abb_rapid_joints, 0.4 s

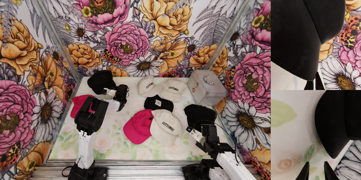R joints -3 43 13 -32 20 -53, 177 -370 36, 43 -37 -82, 58 -59 56, 27. L joints -22 124 70 29 -41 -85, 544 200 103, 88 34 -32, 41 -24 88, 5. Camera -61 58 795, 64 -1 -76, -1 -100 0
T_ROB_R: MoveAbsJ [-2.5,42.9,12.9,-31.5,20.3,-53.3], vmax, fine, tool0;
T_ROB_R: g_MoveTo 27.4;
T_ROB_L: MoveAbsJ [-21.9,123.9,70.1,28.9,-40.6,-85.2], vmax, fine, tool0;
T_ROB_L: g_MoveTo 5.2;

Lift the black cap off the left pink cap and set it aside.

T_ROB_R: g_MoveTo 27.8;
T_ROB_L: MoveAbsJ [-28.0,132.9,86.7,13.2,-45.8,-93.3], vmax, fine, tool0;
T_ROB_L: g_MoveTo 0.0;
